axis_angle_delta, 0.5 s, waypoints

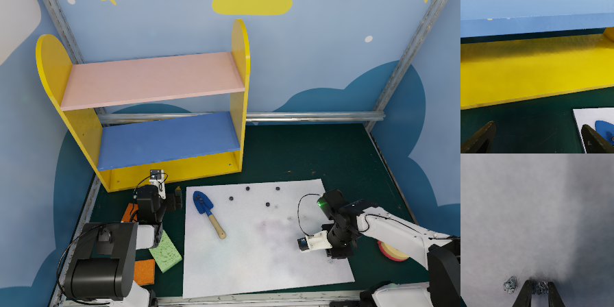R 177 -239 21, -1 -1 -100, 100 6 -2, 15. L 388 295 68, 89 -4 -46, -3 -100 3, 92. Camera -123 97 875, 64 -3 -77, -3 -100 2

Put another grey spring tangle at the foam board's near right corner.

right position: 0.1 0.1 0.1; rotation: 0.02 -1.00 0.02 0.5; gripper: 3.0
left position: 0.0 0.0 0.0
